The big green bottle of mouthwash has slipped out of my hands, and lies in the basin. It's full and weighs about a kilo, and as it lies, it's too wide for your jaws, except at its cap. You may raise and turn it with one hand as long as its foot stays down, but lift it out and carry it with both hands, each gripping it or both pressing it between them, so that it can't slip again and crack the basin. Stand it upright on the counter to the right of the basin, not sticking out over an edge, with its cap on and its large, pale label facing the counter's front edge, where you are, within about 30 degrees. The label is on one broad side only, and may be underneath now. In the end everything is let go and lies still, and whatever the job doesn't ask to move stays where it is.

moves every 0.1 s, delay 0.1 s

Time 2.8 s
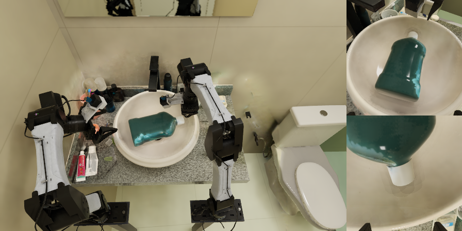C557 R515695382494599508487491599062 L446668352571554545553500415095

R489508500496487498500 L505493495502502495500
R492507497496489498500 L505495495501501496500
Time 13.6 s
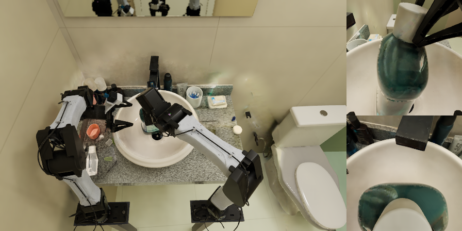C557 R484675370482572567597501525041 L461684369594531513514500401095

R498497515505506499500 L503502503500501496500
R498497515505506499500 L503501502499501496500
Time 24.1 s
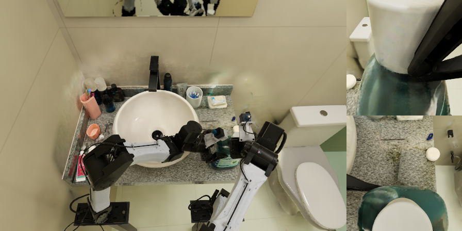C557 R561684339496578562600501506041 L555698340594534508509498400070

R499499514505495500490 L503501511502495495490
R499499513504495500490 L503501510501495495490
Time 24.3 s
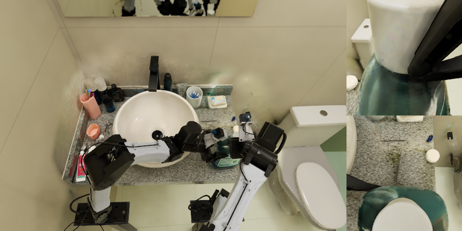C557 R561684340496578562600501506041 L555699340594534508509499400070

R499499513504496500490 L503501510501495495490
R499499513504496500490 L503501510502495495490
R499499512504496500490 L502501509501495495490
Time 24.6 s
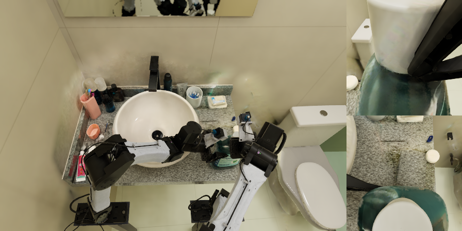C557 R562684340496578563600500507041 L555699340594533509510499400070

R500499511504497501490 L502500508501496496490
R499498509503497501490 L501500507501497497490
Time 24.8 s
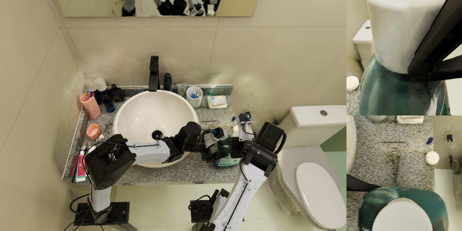C557 R562684341495577563600499508041 L555699341594532510511499401070

R499499508502498501490 L501500506501497497490
R498499507502498501490 L501500505501498498490
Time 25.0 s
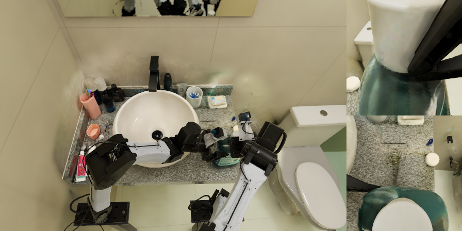C557 R562684341495577564600499509041 L555699341595531511512499401070

R498499506 L501500503
R498499506 L501500503
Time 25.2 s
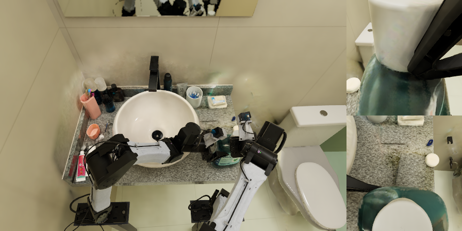C557 R562684341495577564600499509041 L555699342595530511512499401070

R498499505
R498499505
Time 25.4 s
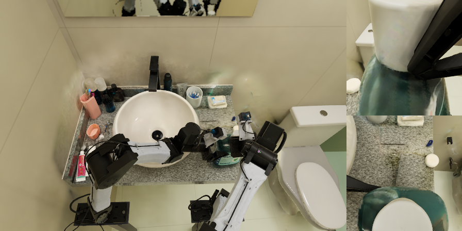C557 R562684342495577564600499509041 L555699342595529511512499401070

R498499504
R498499504
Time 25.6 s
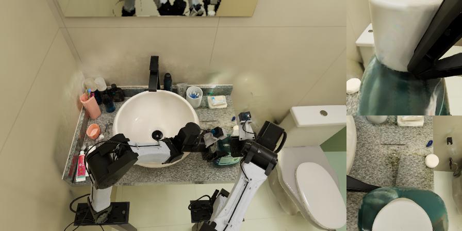C557 R562684342495577564600499509041 L555699342595529512512499401070

R498499504
R498499503
R498499503
R498499503
R498499503
R498499503
R498499503
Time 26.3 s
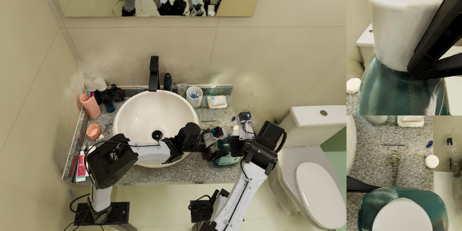C557 R562684342495576564600499509041 L555699342595529512513499401070

R498499502
R498499502
R498499502
R498499502
R498499502
R498499502501500502520 L500500499501501500526
R498499501501500502520 L500500499501501500526
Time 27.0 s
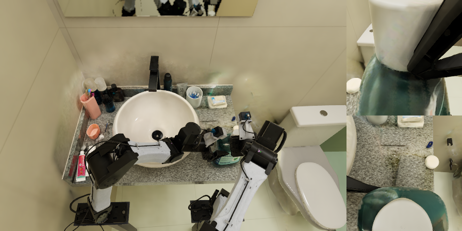C557 R562684343495576565600499509045 L555699343595529513514499401071

R497499500500499502515 L500500498501501500523
R495500496 L499502498
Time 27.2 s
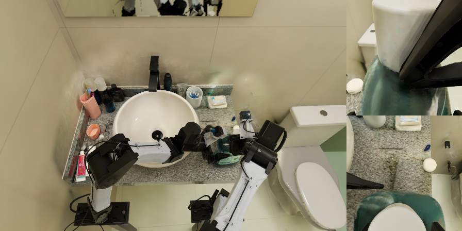C557 R563684344496575566600498509059 L556698343595529513514499401094

R494499494 L499502498
R495499494 L499502498
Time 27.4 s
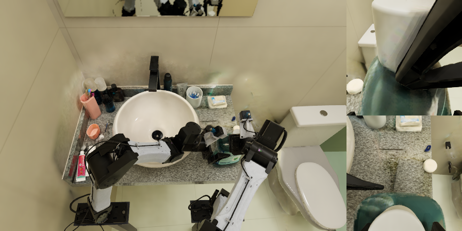C557 R563684344495575566600499509059 L556698343595529513514499401094

R496493490 L491498497
R498485488 L482493495
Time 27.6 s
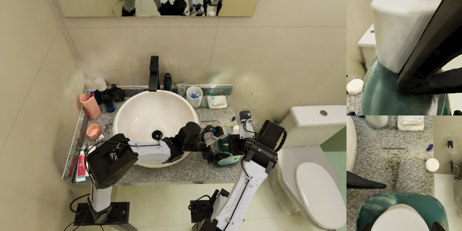C557 R562684343493576565600501510059 L556698343595529513514500401094

R500475484 L470484493
R501471481 L461473491
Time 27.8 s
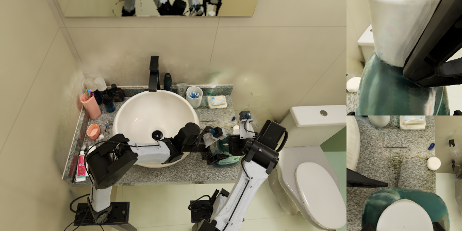C557 R562680342494575566600501509059 L553699341594531512513499401094

R500471478 L458462492
R498474478498498500500 L458462491
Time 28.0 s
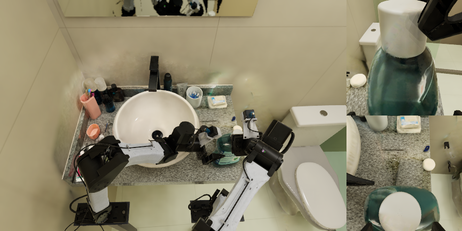C557 R563674339496574567600499508059 L547692342595528514514501401094

R496478479497497501500 L463471489498502501500
R494482481497497501500 L467481489496502503500
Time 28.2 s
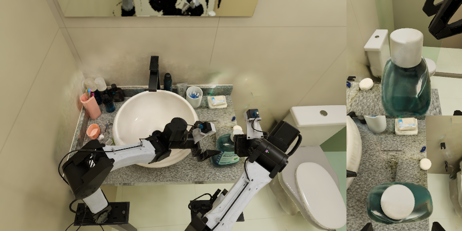C557 R564670337497574567600498507059 L541684342596525515514502401094

R493491486497496502500 L477495490496502504500
R493498491498496502500 L485505491495502505500
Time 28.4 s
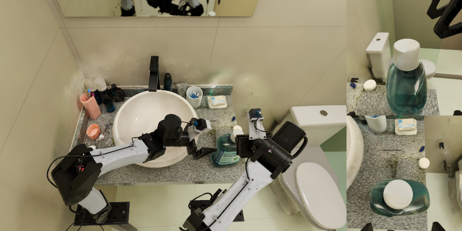C557 R564667334496574567600498507059 L538680341596525514514502401094

R494502494498497502500 L491511492496502504500
R496501497 L492511494496501504500
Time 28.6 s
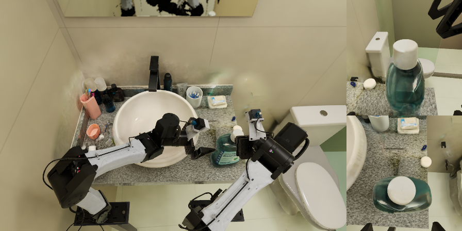C557 R563667334494575566600500509059 L537681340595527513514501401094

R498500498 L493508495497501502500
R499500498 L493506496497501502500
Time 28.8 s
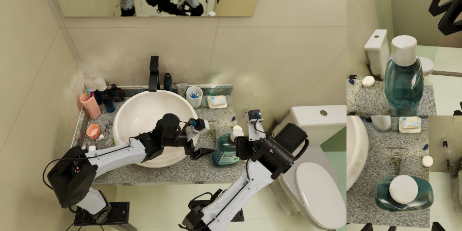C557 R563667333494575566600500509059 L537682340595528513513501401094

L494503496
L496498498
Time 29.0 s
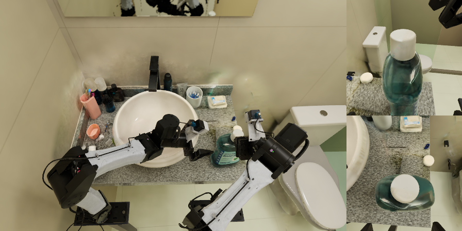C557 R562668333493576565599501510059 L536683340595530512513499401094

L499497498
hold
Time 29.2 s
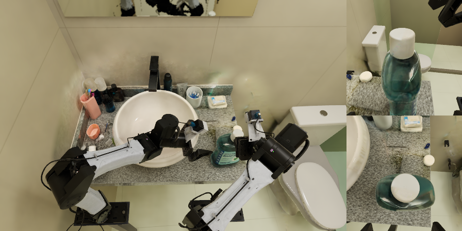C557 R562667333493576565599500510059 L536682339595529512512499401094

hold
hold
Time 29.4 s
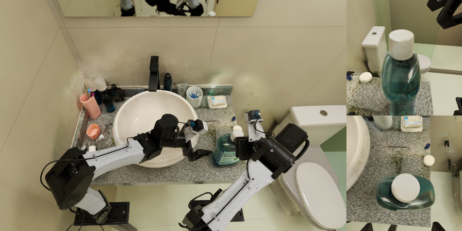C557 R562667333493576565599500510059 L536682339595529512512499401094

hold
hold
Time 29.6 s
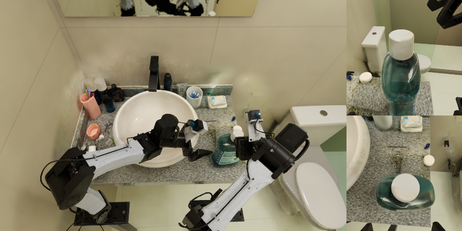C557 R562667333493576565599500510059 L536682339595529512512499401094

hold
hold
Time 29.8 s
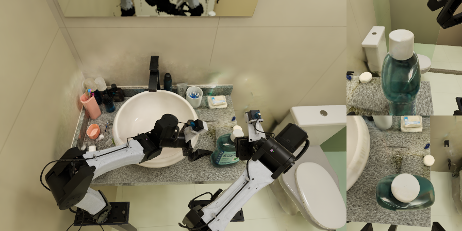C557 R562667333493576565599500510059 L536682339595529512512499401094

hold
hold
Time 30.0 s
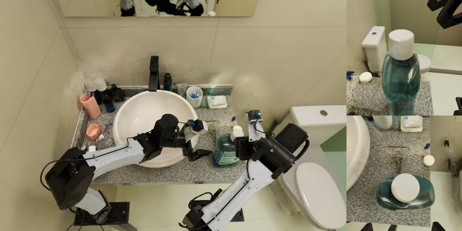C557 R562667333493576565599500510059 L536682339595529512512499401094

hold
hold
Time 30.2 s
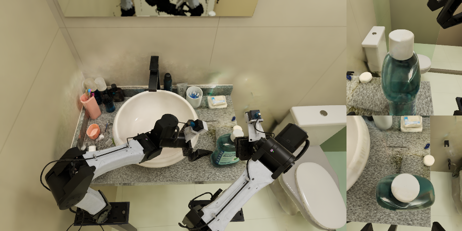C557 R562667333493576565599500510059 L536682339595529512512499401094

hold
hold
